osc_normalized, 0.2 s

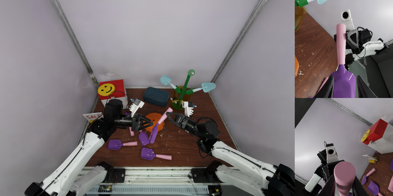R 241 -44 320, 44 87 23, 52 -4 -85, 23. L 197 57 313, 3 -98 -22, -67 -18 72, 42. Camera -49 63 800, 64 1 -77, 0 -100 -1

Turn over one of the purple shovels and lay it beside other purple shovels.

[-0.002, 0.004, 0.001, 0.000, 0.000, 0.000, 1.00, 0.000, 0.000, 0.000, 0.000, 0.000, 0.000, 0.12]
